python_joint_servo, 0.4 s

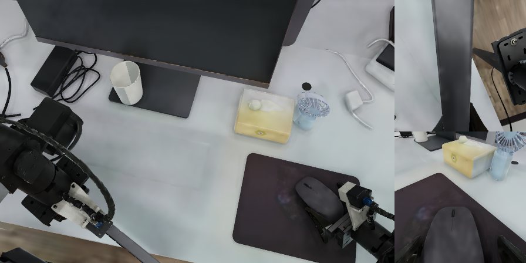R joints -13 101 11 46 -53 -36, 284 -239 28, 61 68 -41, 74 -67 -2, 92. L joints -15 67 58 -82 10 100, 148 242 157, -7 -16 -98, -91 42 -1, 20. Camera 58 4 811, 39 8 -92, 20 -98 0
right.servo_j([-0.229, 1.761, 0.201, 0.804, -0.924, -0.628])
right.gripper.move(0.092)
left.servo_j([-0.256, 1.162, 1.008, -1.439, 0.175, 1.751])
left.gripper.move(0.020)

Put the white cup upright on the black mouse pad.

right.servo_j([0.178, 1.508, 0.146, 0.887, -0.560, -0.256])
right.gripper.move(0.093)
left.gripper.move(0.008)
